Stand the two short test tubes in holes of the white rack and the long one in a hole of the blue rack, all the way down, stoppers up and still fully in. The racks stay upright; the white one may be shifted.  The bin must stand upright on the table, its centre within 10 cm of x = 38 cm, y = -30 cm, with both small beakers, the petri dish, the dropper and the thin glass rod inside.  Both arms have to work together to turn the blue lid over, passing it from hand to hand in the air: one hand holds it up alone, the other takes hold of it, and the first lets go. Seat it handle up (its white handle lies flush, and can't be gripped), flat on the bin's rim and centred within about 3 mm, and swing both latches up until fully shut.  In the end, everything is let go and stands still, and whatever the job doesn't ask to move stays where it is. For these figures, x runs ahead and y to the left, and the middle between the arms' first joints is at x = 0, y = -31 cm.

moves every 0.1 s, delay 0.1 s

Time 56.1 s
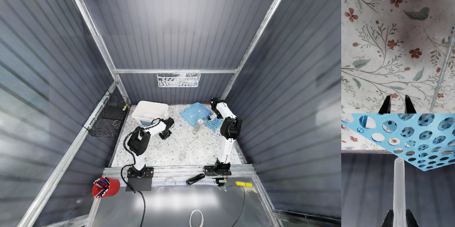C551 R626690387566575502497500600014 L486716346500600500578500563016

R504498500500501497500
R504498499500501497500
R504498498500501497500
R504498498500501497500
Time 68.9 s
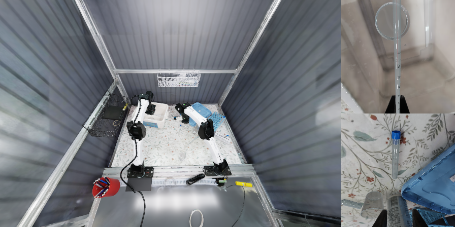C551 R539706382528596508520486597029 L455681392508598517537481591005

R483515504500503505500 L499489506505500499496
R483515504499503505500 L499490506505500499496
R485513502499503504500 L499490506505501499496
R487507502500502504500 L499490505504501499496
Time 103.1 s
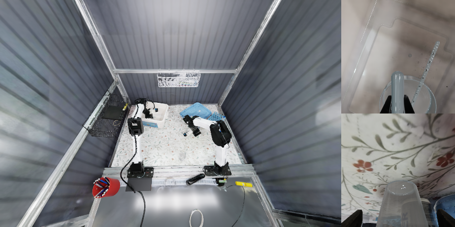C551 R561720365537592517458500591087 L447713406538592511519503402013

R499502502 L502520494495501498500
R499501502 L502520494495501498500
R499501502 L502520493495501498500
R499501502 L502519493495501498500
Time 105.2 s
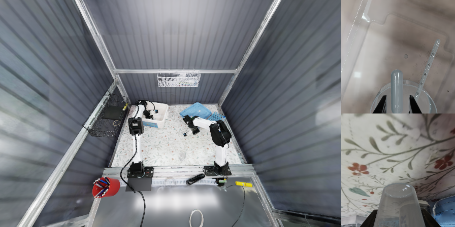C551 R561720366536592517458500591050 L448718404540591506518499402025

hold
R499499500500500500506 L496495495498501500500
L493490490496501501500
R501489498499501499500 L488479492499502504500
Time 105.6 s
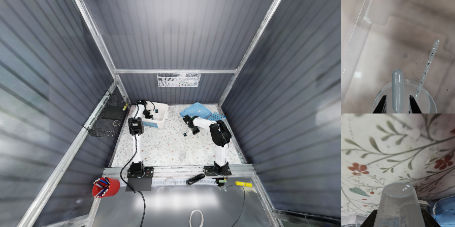C551 R561720366536592517458500591050 L447716404540591506518499402025

R503480496 L485473495501502506500
R498464493503501500500 L489461499506504511505
R493451489508501501500 L492449503511506515505
R492431490514501503500 L495441494511507516507
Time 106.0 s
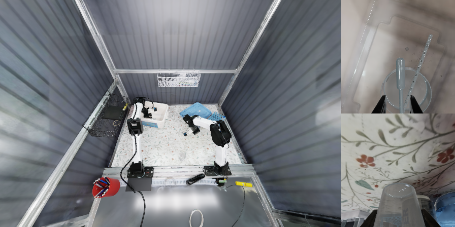C551 R562716364538591515459502591050 L444707405536593510515505401029

R491417494519500505500 L496431485513508517500
R496412500521500506500 L499424474513509516506
R502414503520500505500 L500420469513509516500
R507419506520500505500 L498426465512509516506
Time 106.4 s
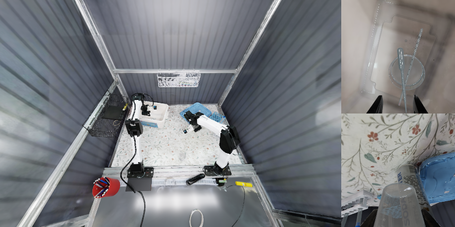C551 R559691363531590531458483589050 L443687400525595518506517402037

R508421508520501505500 L496438462510509516500
R509434508518501504500 L494463462504509516500
R509446507515501503500 L493479468502508515500
R509460506512500502500 L493491475500507514500
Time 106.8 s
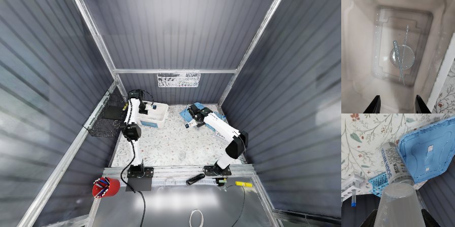C551 R559672365526586544460468586050 L443672389517596523495524403041

R509467505510501502500 L493496480499506512500
R507469506510501502500 L494498486500506511500
R506469506510501503500 L495498487500505510500
R505471505510501503500 L496498489500505509500
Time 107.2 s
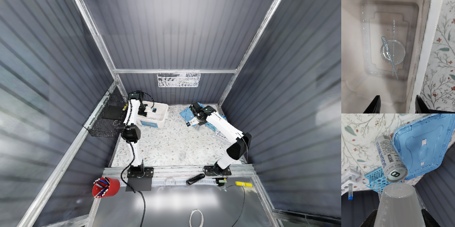C551 R561668366525585547459466585050 L442675384511598517488518402041

R505472505510501503500 L497497491501504508500
R504475504510501502500 L497496492501503507500
R504477504509501502500 L497496492501503507500
R504479503509501502500 L497496493501503507500
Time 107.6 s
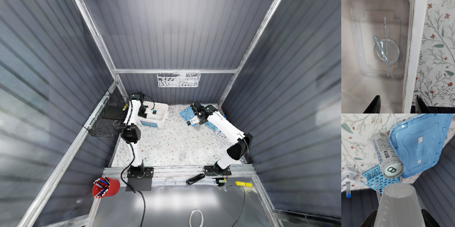C551 R561666367525584548460464584050 L441677383508599514484515402041

R503480503509501502500 L498496493501503507500
R503480503509501502500 L498494494502502506500
R503481504508502502500 L498492495503501505500
R502484504507501502500 L498491495503501504500
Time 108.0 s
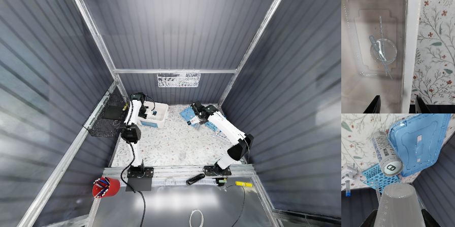C551 R562663366525583550460462583050 L441678382506599512482512402041

R500489505506501502500 L498490496503501504500
R499495504504501501500 L498490497504501504500
R499499503 L499491498503500504500
R499501502 L500495499502500503500
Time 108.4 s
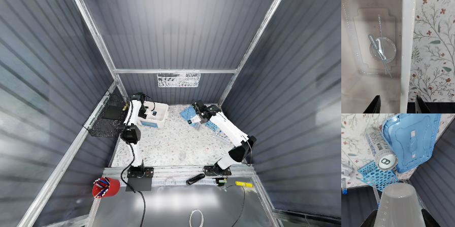C551 R562660367525580554461457581050 L441676380504599514481514403041

R499502501
R499503500 L499501502
R499503499 L499502502
R500503499 L499502501
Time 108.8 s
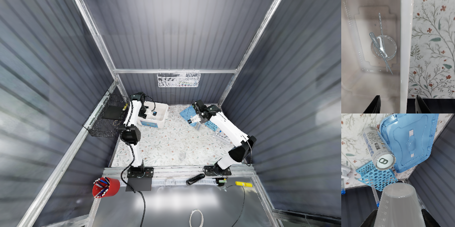C551 R562660368524580555461456581050 L441675380502599515480515403041

R500503499 L500502501
R500503499
R500503499
R500503499
R500503499
R500502499
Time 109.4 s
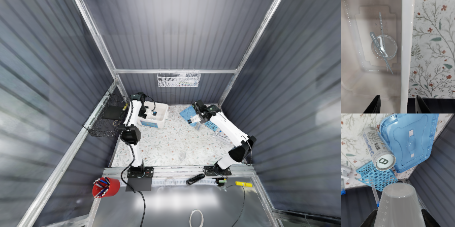C551 R562660368524580555461456581050 L441675381502599515480515403041

hold
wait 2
L500508502501500499500
L501514504502500499500
L501519502
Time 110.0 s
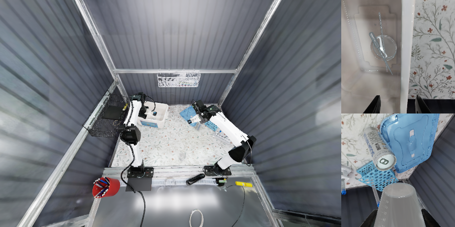C551 R562660368524580554462456581050 L441679380502599512481512403041

L502513503504501499500
L501503503506501499500
L501499504506501499500
L501499503506501499500
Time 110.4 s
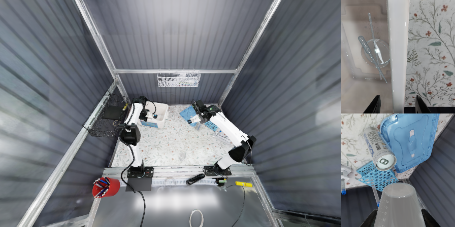C551 R562660368524580554462456581049 L441686380502599512481512403041

L501500502504501499500
L501500501504501499500
L501499502504501499500
L501499500503501499500
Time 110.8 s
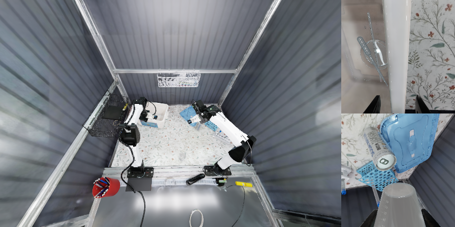C551 R562660368524580554462456581049 L441689380502599512481512403041

L501498500503501499500
L502497500503501499500
L502494500503501499500
L501492500503501499500
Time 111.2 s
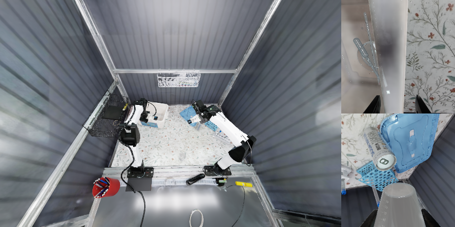C551 R562660368524580554462456581049 L441692380502599512481512403041

L501490500503501499500
L501491499503501499500
L501491499
L501491499
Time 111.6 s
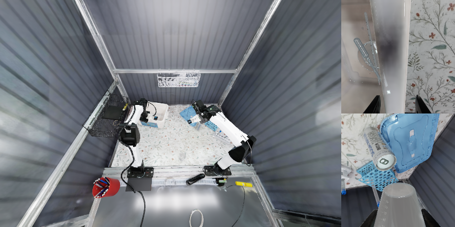C551 R562660368524580554462456581049 L441691380502599513481513403041

L502491500
L502495500
hold
hold
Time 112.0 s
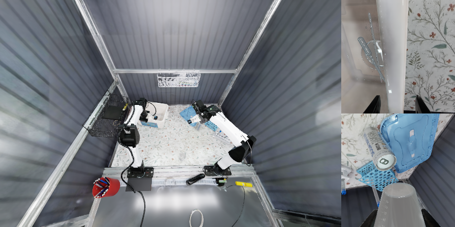C551 R562660368525580554461457581049 L441689380502599515481515403041

hold
hold
L500500500500500500460
L500500500500500500460
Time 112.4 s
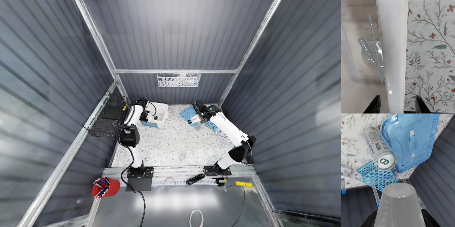C551 R562660367525580554461457581049 L441689380503599515480515403018

L500500500500500500482
L500500499499500500486
L500500499499500500486
L500500499499500500486
L500492499
L500483499
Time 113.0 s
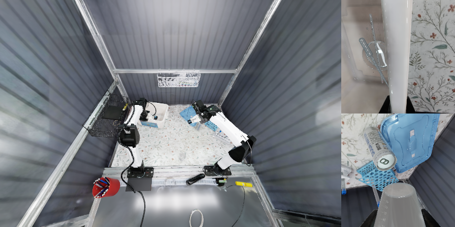C551 R562660367525580554461457581049 L441689380503599515480515403015

L511478492
L522477487502499500490
L532482483504498500490
L538483476505498499490
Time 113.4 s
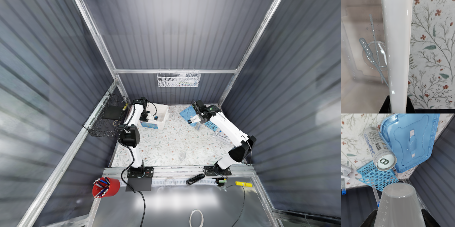C551 R562660367525580554461457581049 L445686375502600509480510403015

L534484477506497499490
L531485480507495499490
L530487484508494499490
L528488487508494499490
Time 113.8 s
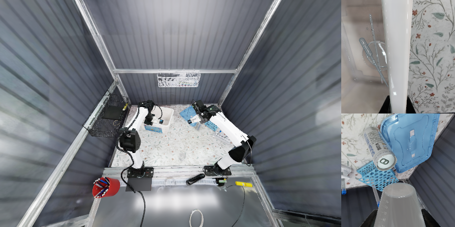C551 R562660367525580554461457581049 L456685363502600507479507403015

L530488487509494499490
L531489487509494499490
L529489489509494499490
L530489488509494499490
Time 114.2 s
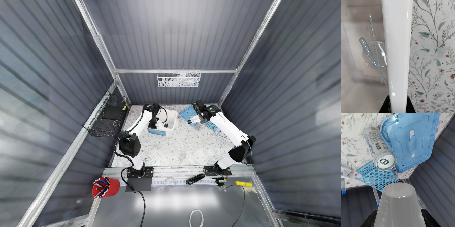C551 R562660367525580554461457581049 L466685354501600506480506402015

L531489488509494499490
L528489489509494499490
L530489488509494499490
L530489487509493499490
